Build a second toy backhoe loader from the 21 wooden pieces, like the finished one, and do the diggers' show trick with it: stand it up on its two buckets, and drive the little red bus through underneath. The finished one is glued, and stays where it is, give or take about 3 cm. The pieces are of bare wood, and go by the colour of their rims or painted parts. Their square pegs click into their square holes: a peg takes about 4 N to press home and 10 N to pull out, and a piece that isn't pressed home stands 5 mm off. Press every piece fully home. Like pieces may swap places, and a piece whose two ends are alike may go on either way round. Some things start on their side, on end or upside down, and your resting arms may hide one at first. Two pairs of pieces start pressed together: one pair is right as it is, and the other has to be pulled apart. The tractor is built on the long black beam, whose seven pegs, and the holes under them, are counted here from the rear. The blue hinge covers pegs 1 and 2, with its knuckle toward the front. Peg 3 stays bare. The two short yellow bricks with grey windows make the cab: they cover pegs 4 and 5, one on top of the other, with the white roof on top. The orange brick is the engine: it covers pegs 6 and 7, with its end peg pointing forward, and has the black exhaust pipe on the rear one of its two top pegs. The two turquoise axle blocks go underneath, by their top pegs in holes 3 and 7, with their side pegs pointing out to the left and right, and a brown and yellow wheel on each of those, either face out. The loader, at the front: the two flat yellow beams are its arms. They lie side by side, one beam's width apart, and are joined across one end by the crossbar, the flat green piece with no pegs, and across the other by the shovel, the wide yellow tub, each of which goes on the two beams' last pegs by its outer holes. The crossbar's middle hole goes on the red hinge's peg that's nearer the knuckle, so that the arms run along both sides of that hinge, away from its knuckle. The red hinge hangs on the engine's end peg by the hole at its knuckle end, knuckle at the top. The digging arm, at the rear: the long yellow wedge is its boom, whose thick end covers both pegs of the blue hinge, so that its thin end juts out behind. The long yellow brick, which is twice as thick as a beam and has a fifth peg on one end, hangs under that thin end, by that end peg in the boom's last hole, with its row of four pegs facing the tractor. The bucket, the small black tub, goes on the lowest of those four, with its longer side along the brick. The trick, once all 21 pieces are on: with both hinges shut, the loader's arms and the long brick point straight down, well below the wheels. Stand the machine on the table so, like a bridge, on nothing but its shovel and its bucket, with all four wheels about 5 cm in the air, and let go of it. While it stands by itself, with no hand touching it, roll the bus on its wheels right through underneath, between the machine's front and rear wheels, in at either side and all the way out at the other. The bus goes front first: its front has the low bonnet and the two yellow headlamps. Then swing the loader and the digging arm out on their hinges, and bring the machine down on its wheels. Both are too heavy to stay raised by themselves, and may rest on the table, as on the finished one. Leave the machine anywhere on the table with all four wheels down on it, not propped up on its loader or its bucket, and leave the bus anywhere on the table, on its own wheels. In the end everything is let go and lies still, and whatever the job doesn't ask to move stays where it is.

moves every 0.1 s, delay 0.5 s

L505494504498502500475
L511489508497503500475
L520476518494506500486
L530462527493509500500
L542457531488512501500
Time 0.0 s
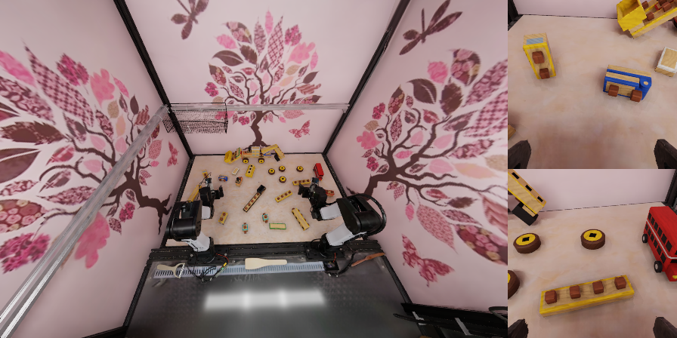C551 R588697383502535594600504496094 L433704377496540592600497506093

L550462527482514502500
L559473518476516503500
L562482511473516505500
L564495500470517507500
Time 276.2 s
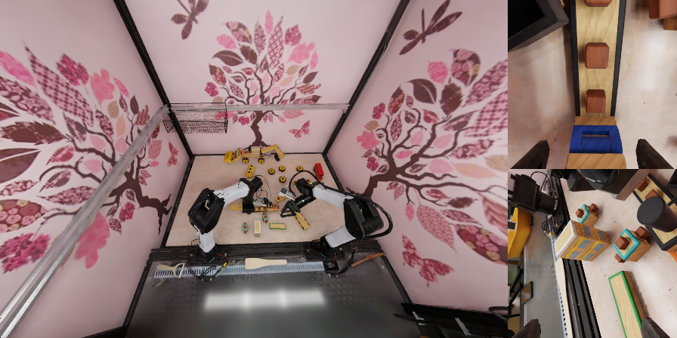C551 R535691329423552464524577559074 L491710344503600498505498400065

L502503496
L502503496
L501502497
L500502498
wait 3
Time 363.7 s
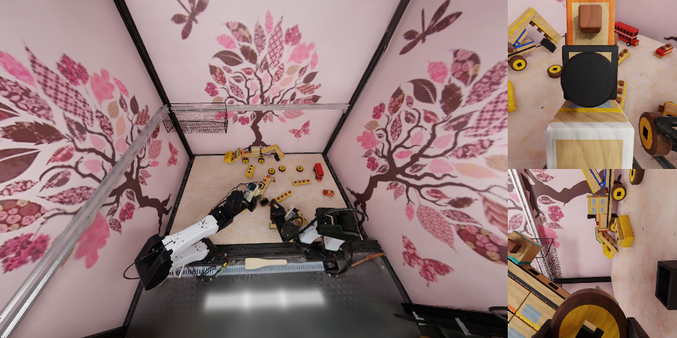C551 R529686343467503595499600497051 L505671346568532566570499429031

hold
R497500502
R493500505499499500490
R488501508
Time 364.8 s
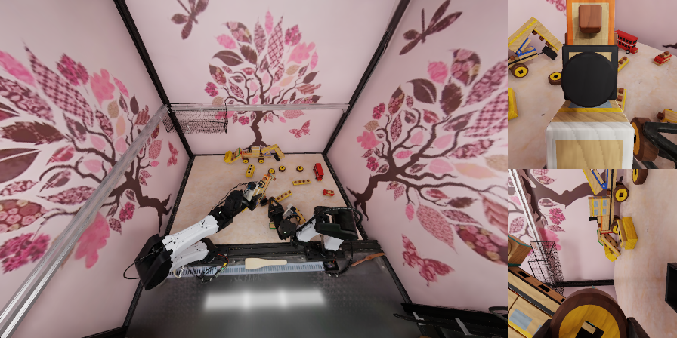C551 R526685346470502595497600497051 L505669346568529567570499429031

R493504501
R495502500
R496501499
R497501499
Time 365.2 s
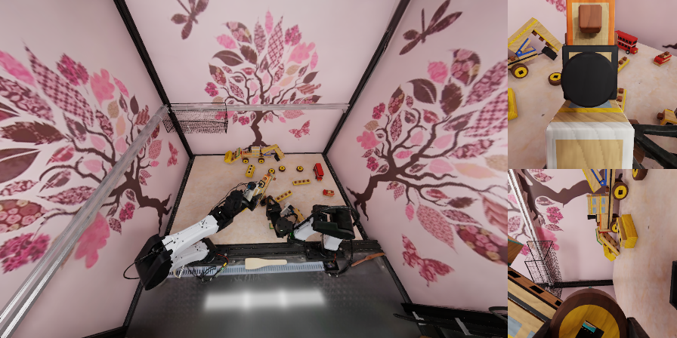C551 R524685348470503595498600496051 L505669346568529567570499429031

R497501499
R497501499
R497501499
R497501499
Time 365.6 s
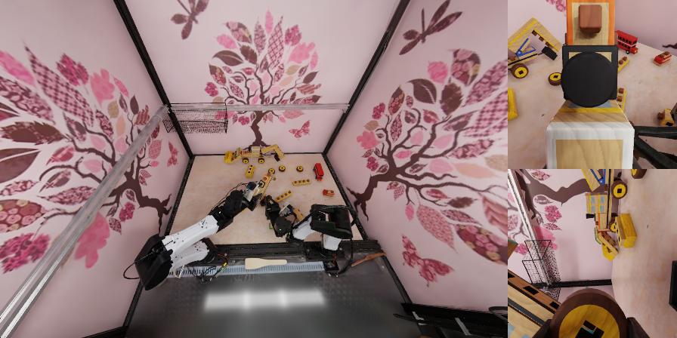C551 R523686348469504595499600496051 L505669346568529567570499429031

R497501499
R498501499
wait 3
L501500500
L502500499
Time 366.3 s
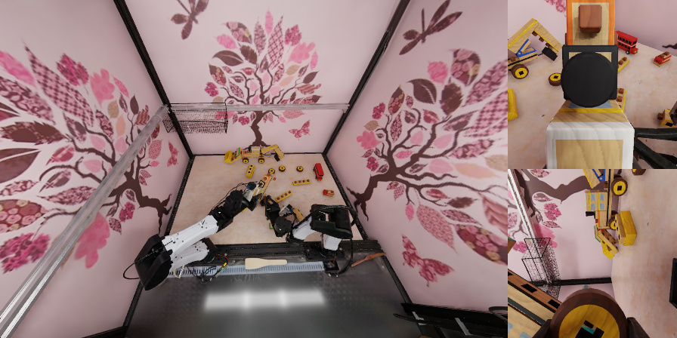C551 R522686348468504595499600496051 L505669346568529567570499429031

L503500498500501500490
L503500498
L503500498500501500490
L503500498
L503500498500502500490
L503500498
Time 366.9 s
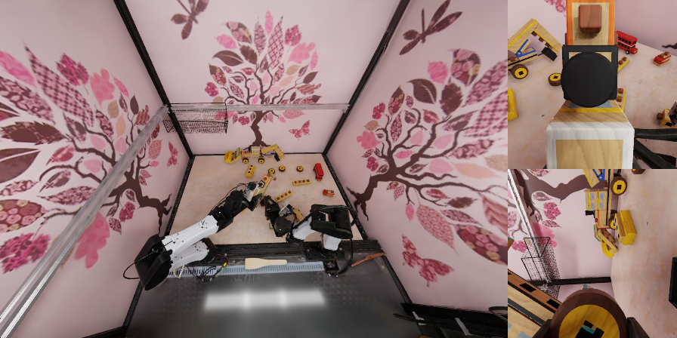C551 R522686348468504595499600495051 L506669346569529567570499429031

L504500497
L505500496
L505500495499503499490
L506500495499503499490
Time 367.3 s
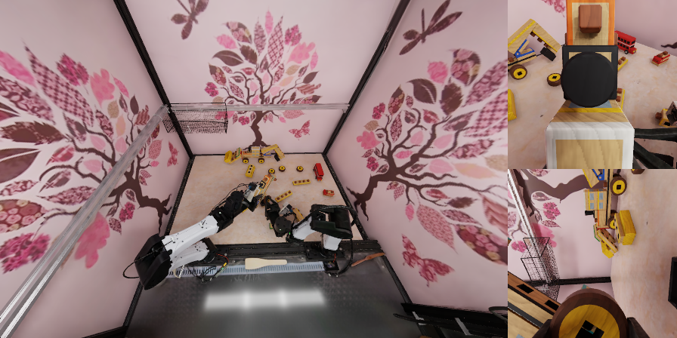C551 R522687348468504595499600495051 L506669345569529567570500428031

L505500495499504499490
L505500495499504499490
L506500495499504499490
L506500495499504499490
L505500495499504499490
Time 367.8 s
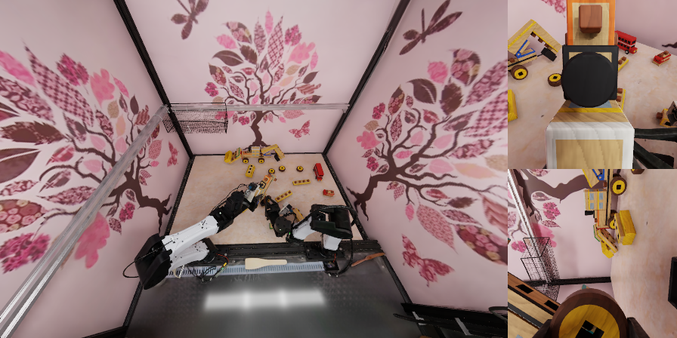C551 R522687348468504595499600495051 L506669345568529567570500429031

L505500495499504499490
L505500495499504499490
L506500495499504499490
L506500495499504499490
L505500495499503499490
L505500495499503499490
L505500495499503499490
L505500495499503499490
R499499501 L505500495499503499490
R499499502 L505500495499503499490
R498499502 L505500496499503499490
R497499503 L505500496499503499490
R497499503 L505500496499503499490
R497499502 L505500496499503499490
R497499502 L505500496499503499490
R497499502 L504500496499503499490
R497499502 L504500496499503499490
R496499502 L504500497499503499490
R496499502 L504500497499503499490
R496499502 L504500497499503499490
R497499502 L504500497499503499490
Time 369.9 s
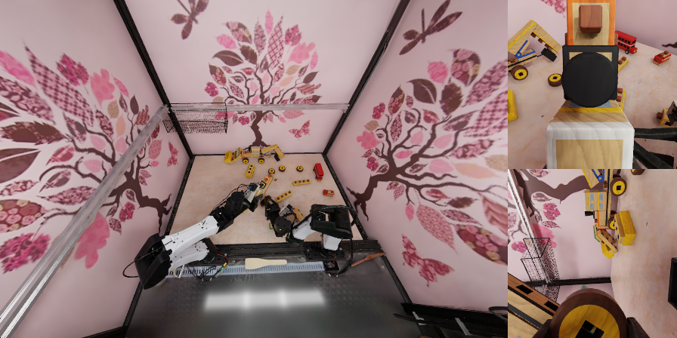C551 R522687348468504595499600495051 L506669345568529567570501429031

R496499502 L504500497499503499490
R497499501 L504500497499503499490
R497499501 L504500497499503499490
R497499501 L504500497499503499490
R497499501 L504500497499503499490
R496499501 L503500497499503499490
R496499501 L503500497
R496499501 L503500497
R497499501 L503500497
R497499501 L503500497
R497499500 L498501502499500499490
R496499500 L493500507499498499490
R496499500 L492500508
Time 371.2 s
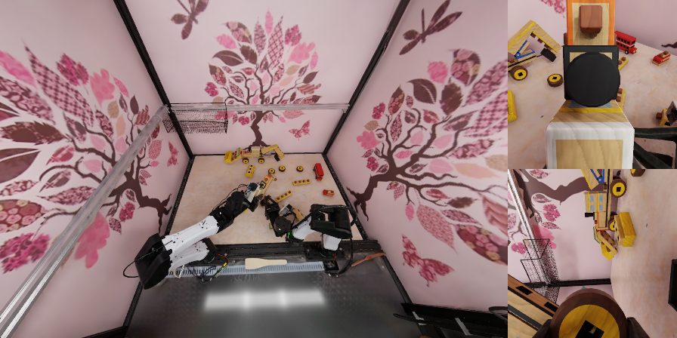C551 R522687349469504595499600495051 L506669345568528567570501429031

R497499500 L491500508499496500490
R497500499 L492501507500496500490
R497500499 L493501507500495501490
R497500499 L493501507500495501490
R498500499 L493501506500495501490
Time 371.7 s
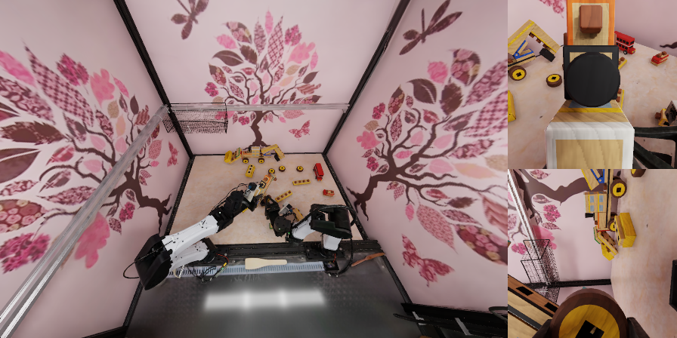C551 R522686349469504595499600495051 L506669346570528566569499427031

R497500499 L494501505500495501490
R497500499 L496501503500496501490
R497500499 L496501503500496501490
R497500499 L497501502500496501490
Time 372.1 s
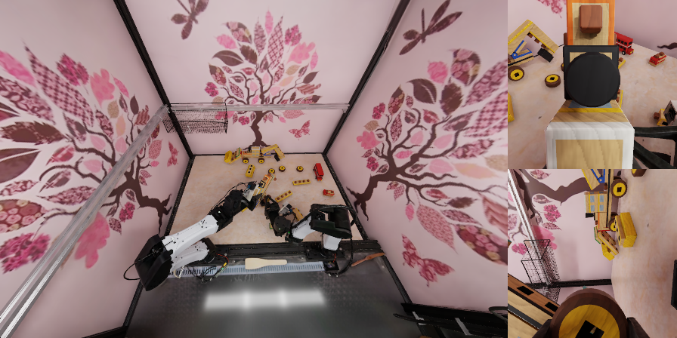C551 R522686349469504595499600495051 L506669346570528565568498427031

R497500499 L497501502500496501490
R498500499 L497501503500496501490
R498500499 L497501503500496501490
R498500499 L497501503500496501490
R498500499 L497501503500496501490
R498500499 L497501503500496501490
R498500499 L497501502500496501490
L497501502500497501490
L497501502
L497501502
L497501502
L497501502
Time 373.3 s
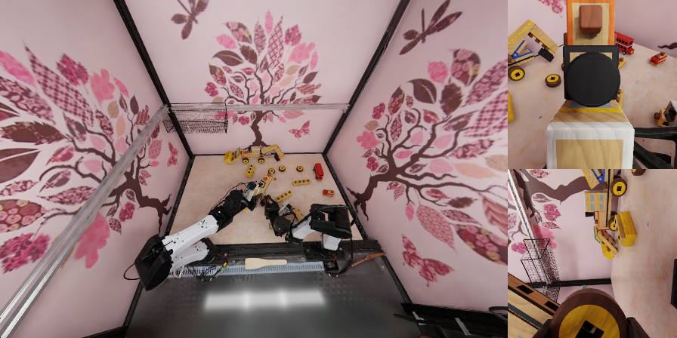C551 R522686349468504595499600495051 L506669346570528566569499427031

L497501502
L497501502
L498501502
L498501502
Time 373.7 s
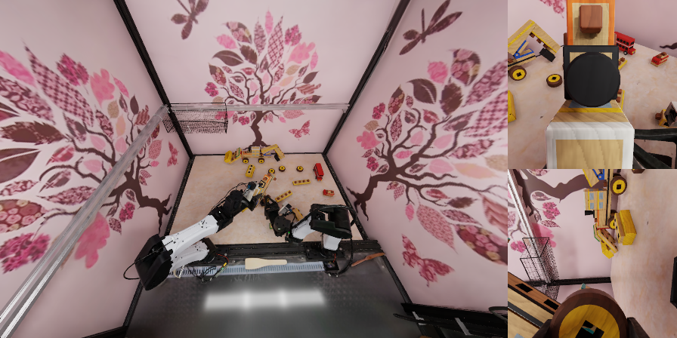C551 R521687349467504594499600495051 L506669346569528566569499428031

L498501502
L498501502
L498501502
L498501501
L498501501
L498501501
L498501501
L498500501
L498501501
L498501501
L498501501
L498501501
L498501501
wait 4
R503500497
R505499493
R507499493501500499490
R509498494
R507497498 L498499502
R505496502 L497498503
R504497502 L497499504
R504497502 L497498504
R503497501 L497498504
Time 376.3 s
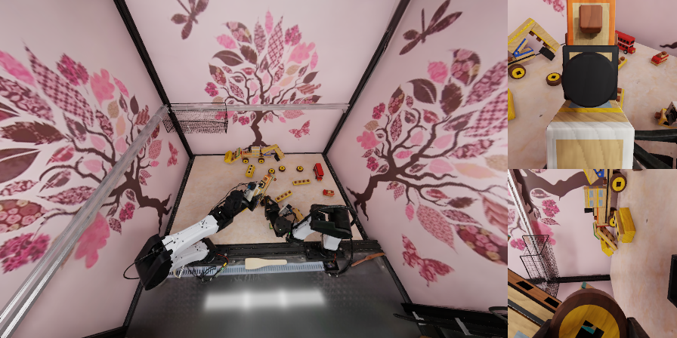C551 R522687348466504594500600495051 L506669346570529566569498428031

R503497501 L497498504
R503497501 L497498504
R503497501 L497498504
R503497501 L497498503
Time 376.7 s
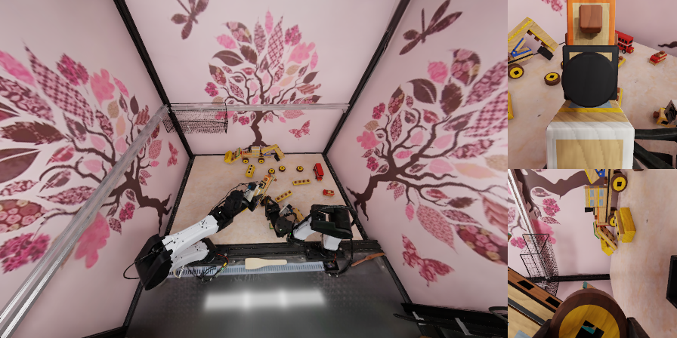C551 R522687348466504594500600496051 L506669345570529565569498427031

R503497501 L497498503
R503497501 L497499503
R503498501 L497498503
R503500501 L497497504
R503502501 L497497504
R503502501 L497497504
R503502501 L497497504
R503502501 L497497504
R503502501 L497497504
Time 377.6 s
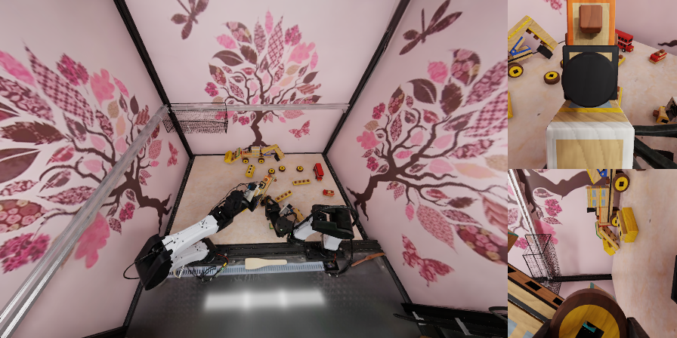C551 R522686348466503594499600496051 L506670345570530565568498427031

R503502501 L497497504
R502502501 L498497503
R502502500 L498497503
R501502500 L498497503
R501502500 L498497503
R502502500 L498497503
R502502500 L498497502
R501502500 L498497503
R502502500 L499497502
R502502500 L498497503
R502502500 L498497503
R502502500 L498497503
R502502500 L499497502
R502502500 L499497502
R502502500 L498497503
R501501500 L498497503
L498497503
L498497503
L498497503
L498497502
L499497502
L499497502
L498497503
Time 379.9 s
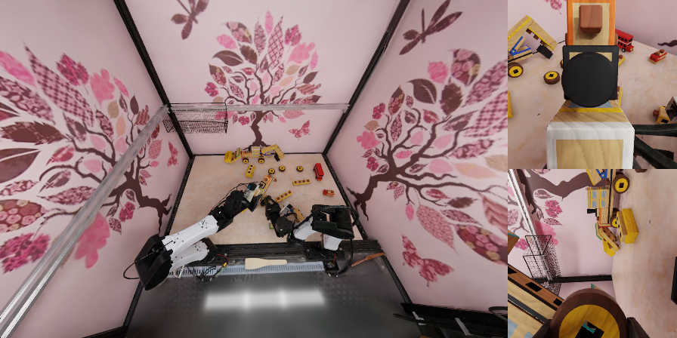C551 R523686348467503594499600496051 L506670345570530565568498427031

L498497503
L498497503
L499497502
L498497503
L498497503
L498497503
L499497502
L498497503
L498497503
L498497503
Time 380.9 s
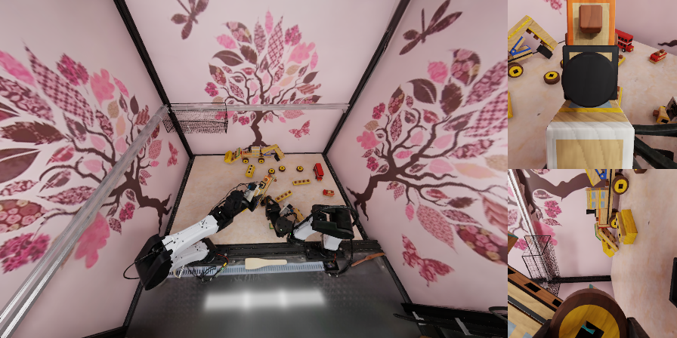C551 R523686348467504594500600496051 L506670345570530565568498427031

L499497502
L498497503
L498497503
L498497503
L499497502
L499497502
L498497503
L498497503
L498497503
L499497502
L498497503
R499502497499501501490 L498497503
R499503495498502501490 L498497503
R499503496498503501490 L499497502
R498502496 L499497502
R498500498 L499497502
R497498499 L498497503
R496498499 L498497503
R496497499 L498497503
R495497499 L498497502
R495497499 L498497503
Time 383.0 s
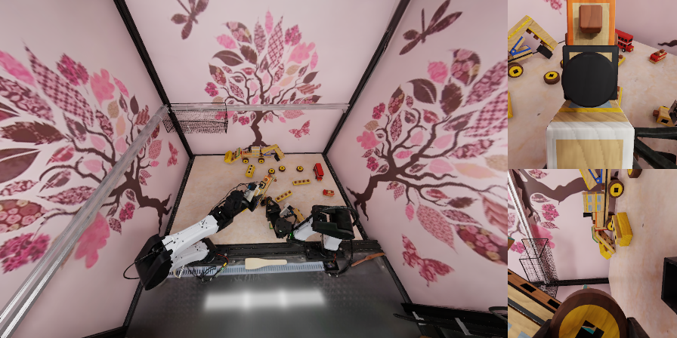C551 R524687347469505595500600494051 L506670345570530565568498427031

R495497499 L498497503
R496497499 L499497502
R496497499 L499497502
R496498499 L499497502
R497498499 L498497503
R497498499 L498497503
R497498499 L498497503
R497498499 L499497502
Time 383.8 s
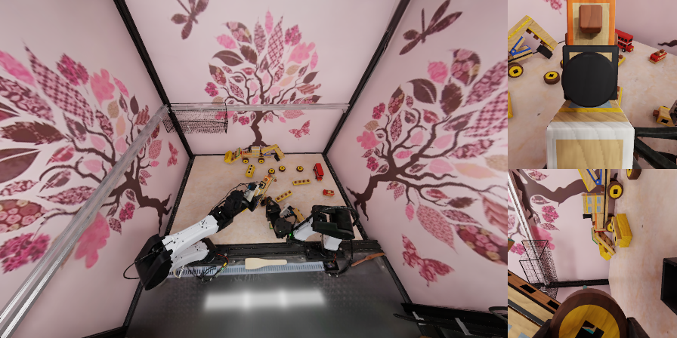C551 R523687347470505595499600494051 L506670345570530565568498427031

R497498499 L499497502
R497498500 L499497502
R497498500 L498497503
R498499500 L498497502
R498499499 L498497503
L499497502
L499497502
L499497502
L498497503
L498497503
L498497503
L499497502
L499497502
L499497502
L498497503
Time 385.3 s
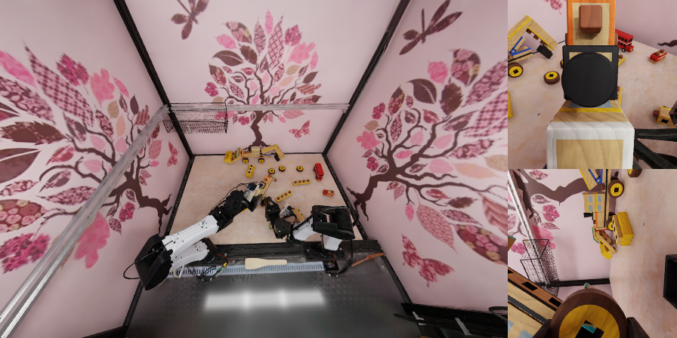C551 R523687347469505595499600494051 L506670345570530565568498427031

L498497503
L498497503
L499497502
L499497502
L499497502
L498497502
L499497502
L499497502
L499497502
L498497503
L498497503
L499497502
L499497502
L499497502
L499497502
L499497502
L499497502
L498497503
L499497502
R501500501 L499497502
R501501501 L499497502
L498497503
L498497503
L499497502
L499497502
L499497502
L499497502
L499497502
L499497502
L499497502
L499497502
L499497502
L498497503
L499497502
L499497502
L500497501
L499497502
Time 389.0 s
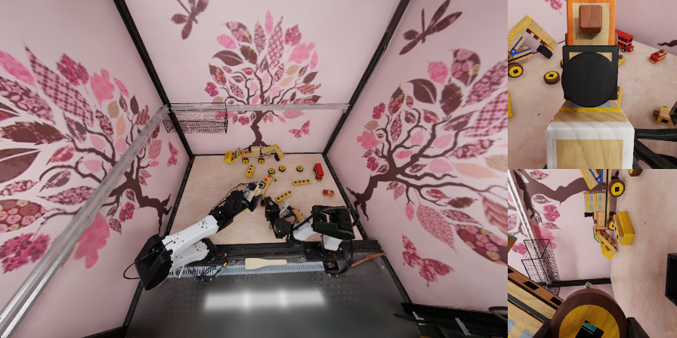C551 R523687346469505595499600494051 L506670345570530565569498427031

L499497502
R501502500 L499497502
L500497501
L500497501
L500497501
L499497502
L499497502
R501501501 L500497501
L500497501
L500497501
L500497501
L500497501
L500497501
L500497501
L500497501
L500497501
L499497501
L499497501
L500497501
L500497501
L500497501
L499498501
L500497501
L501497500
L502497499
L502498499501500499490
L503497498
L504497497501502499490
L504497496
L505497496
L505497495
L505497495501502499490
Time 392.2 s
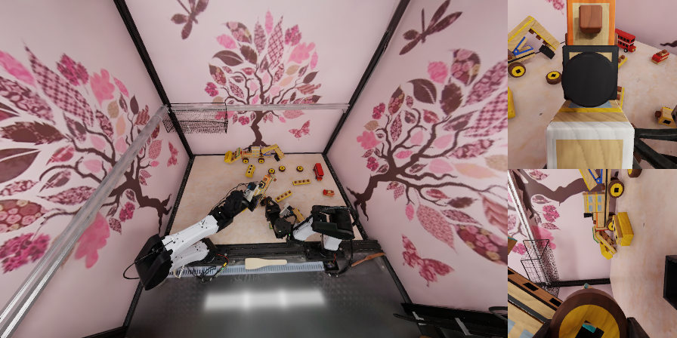C551 R523687347469505595498600494051 L506670346569530566569499428031

L505497496
L504497497501502499490
L505497496
L505497496
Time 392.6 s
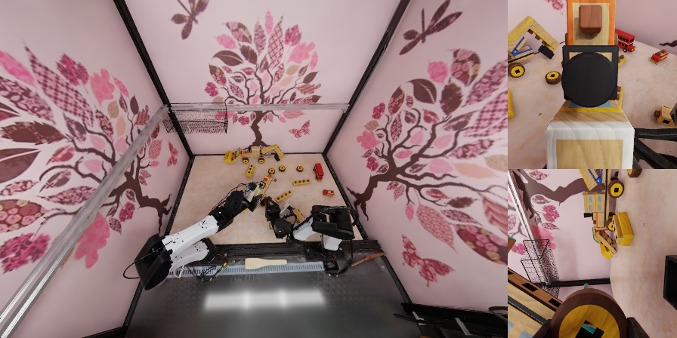C551 R523687347469505595498600494051 L506670345570530565569499427031

L504497497
L504497497
L504497497
L504497497
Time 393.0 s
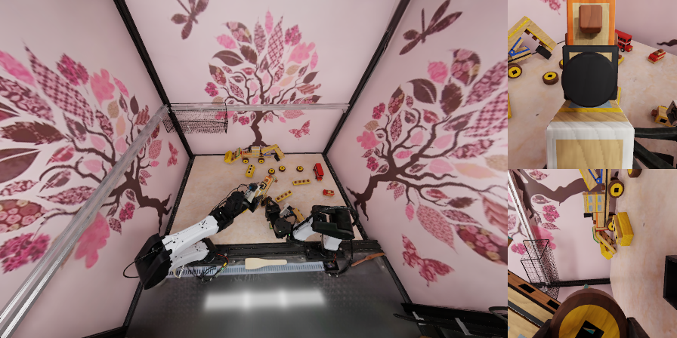C551 R523687347469505595499600494051 L507670344570530565568499427031

L504497497
L504497497
L504498497
L504497497
L504498497
L504498497
L504498497
L504497497
R500500502 L504497497
R500500503500501499490 L504498497
R499500504 L504497497
R498500504 L504498497
R497500503 L504498497
R497499502 L504499497
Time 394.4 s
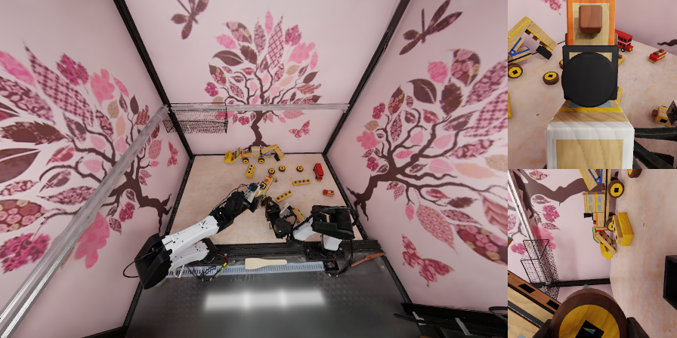C551 R523687347469505595499600494051 L507670344570530565569499427031

R496498502 L504498497500503499490
R496498502 L504499497500503499490
R496498502 L504498497500503499490
R496498501 L504498497500503499490
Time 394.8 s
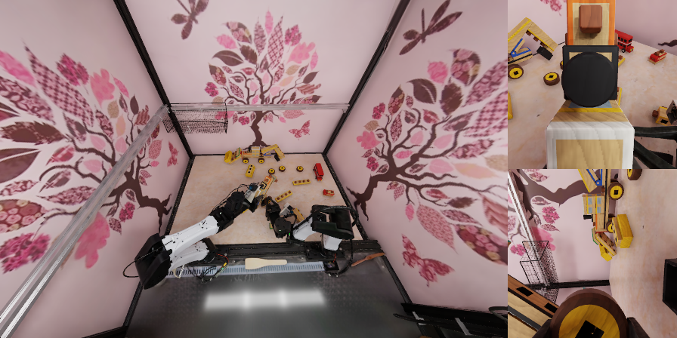C551 R524687348470505595499600494051 L507669344569529566569500427031

R496498501 L504498497500503499490
R496498501 L504499497500503499490
R496498502 L504498497500503499490
R496498502 L504498497500503499490
R496498501 L504499497499503499490
R496498501 L504498497499503499490
R496498501 L504499497
R496498501 L504499497499503499490
R496498501 L504499497499503499490
R497498501 L504499497499503498490
R497498501 L504499496499503498490
R497498501 L504499496499503498490
R497498501 L504499496499503498490
R497498501 L504499496499503498490
R497498500 L500499502499501498490
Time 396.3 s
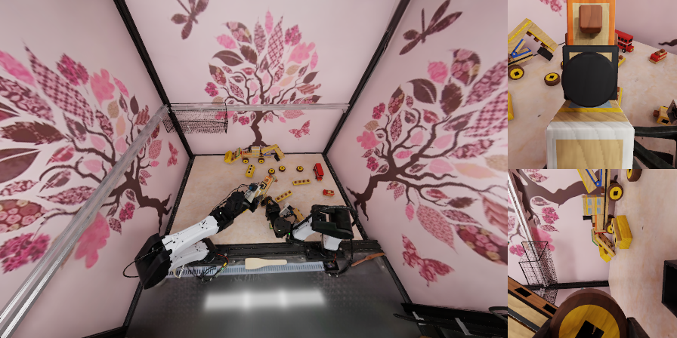C551 R523687348471505596500600494051 L507669345569529566569500427031

R497498500 L494499508499498498490
R498499500 L494499508
L493500508499497499490
L494501507499497500490
L495501506500497500490
L496501505500497500490
L496501505500497500490
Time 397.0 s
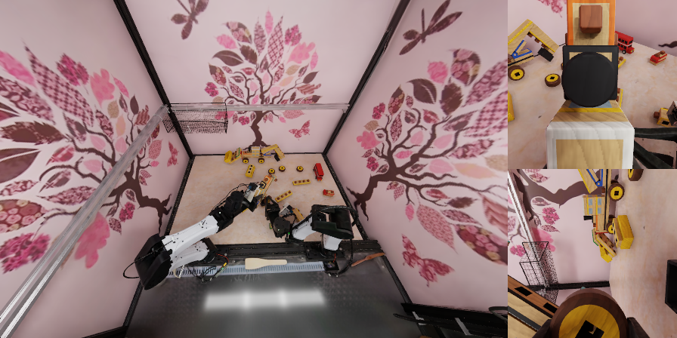C551 R523687348471505596499600494051 L506669345570528566569499427031

L497501504
L498501503500498500490
L498501502
L499501502
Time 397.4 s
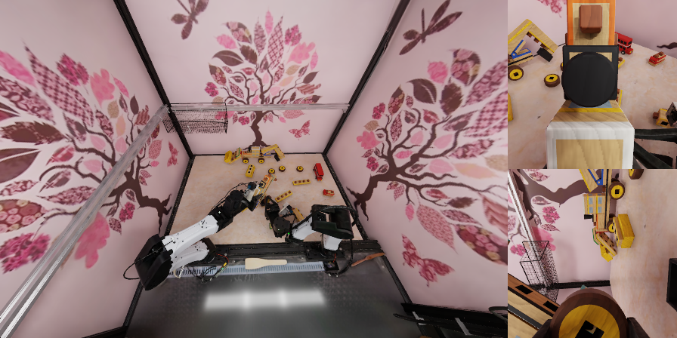C551 R522687348471505595499600494051 L506669346570528565568498427031

L499501502
L499501502
L499501502
L499501502
L499501502
L498501502
L498501502
L498501502
L498502502
L498501502
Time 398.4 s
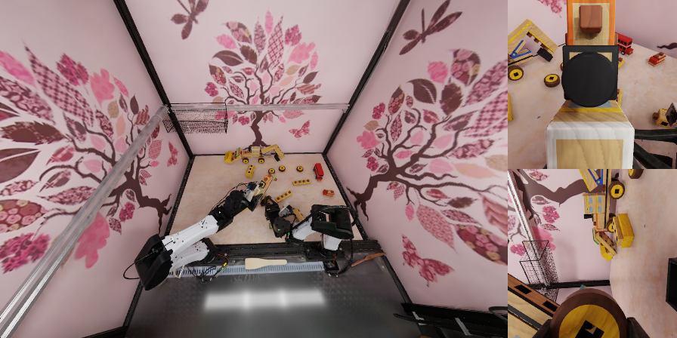C551 R523687348470505595499600494051 L506669345570528565568498427031

L498501502
L498502502
L498501502
L498502502
L498502502
L498501502
L498501502
L498501502
L498502502
L498502502
L498502502
L498501502
L498501502
L498501502
L498501502
L498501502
L499501502
L499501502
L499501502
L498501502
L498502501
L498502501
L498502501
R502498497500499500490 L498502501
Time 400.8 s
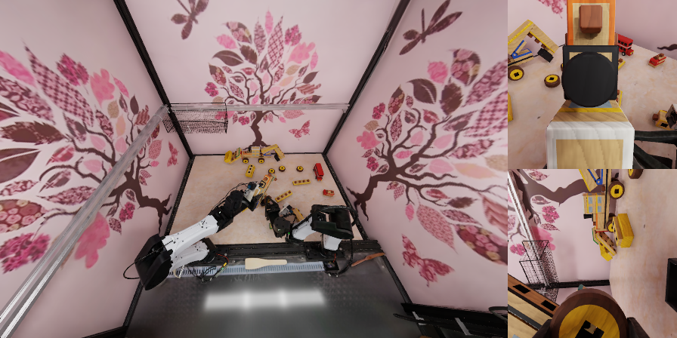C551 R523687348470505595499600494051 L506668346570528566569498427031

R504496493501499499490 L498502501
R505495492 L498502501
R504490493502499500490 L499502501
R501487497 L499502501
R499487500502500503490 L499502501
R498489501501500503490 L499502500
R498489500501500504490 L499502500
R497489499501500504490 L499502501
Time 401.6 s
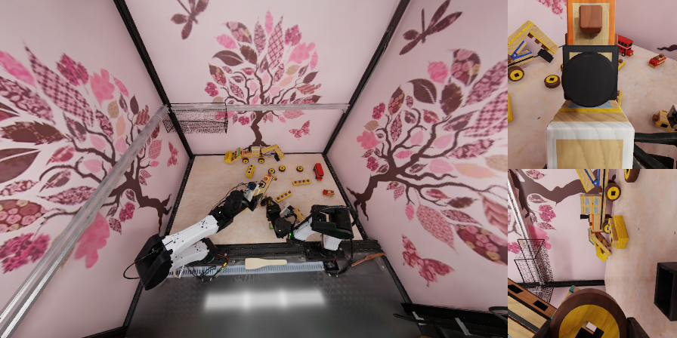C551 R524689347469507595504600494051 L506668346570527566569498427031

R497488499501500504490 L499502500
R497488499501500504490 L499502500
R497488499501500504490 L499502500
R497488499501500505490 L499502500
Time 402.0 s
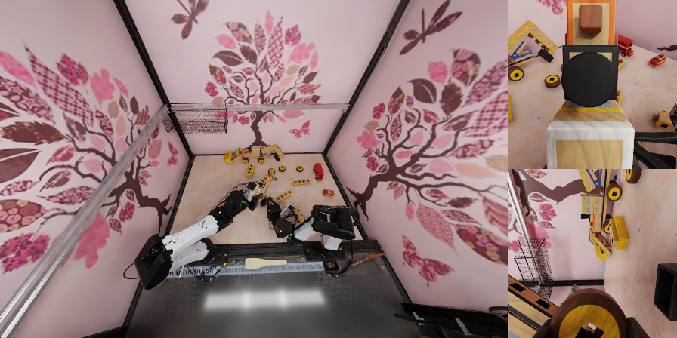C551 R525688347469507595505600495051 L506668346570527566569498428031

R497488500501500505490 L499502500
R497488500501500505490 L499502500
R497488499501500505490 L499502500
R497488499501500505490 L499502500
R497488499501500505490 L499502500
R497488500501500505490 L499502500
R497488500501500505490 L499502500
R497489500501500505490 L500502500
R497490499501500504490 L499502500
R497491499501500504490 L499502500
R497491500501500504490
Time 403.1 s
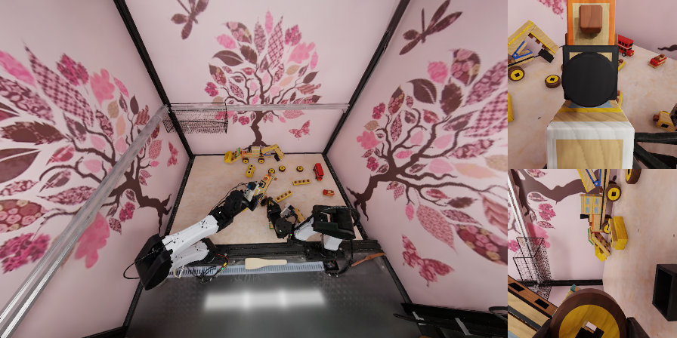C551 R525688347469507595505600495051 L506668346570527566569498428031

R498491500501500504490 L500502500
R498491500501500504490
R497491500501500504490
R498491500501500504490
R497491500501500504490 L500502500
R497491500501500504490
R497491500501500504490 L500502500
R497491500501500504490
R497491499501500504490
R497491500501500504490
R498492500501500504490
R499493500501500503490
R499494500501500503490
R499494500
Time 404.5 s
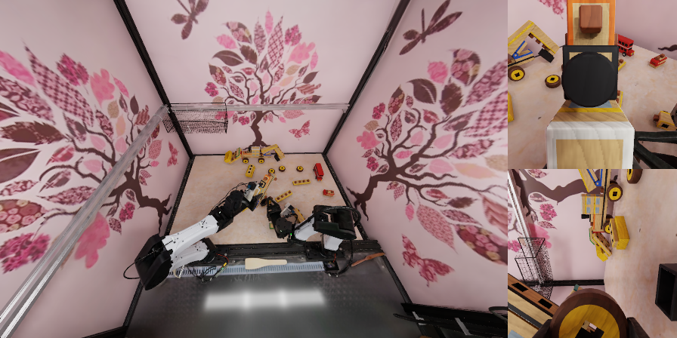C551 R525687347469506595505600495051 L506668346570528566569498428031

R499494500
R499495500
R499495500
R498495501
R496496502
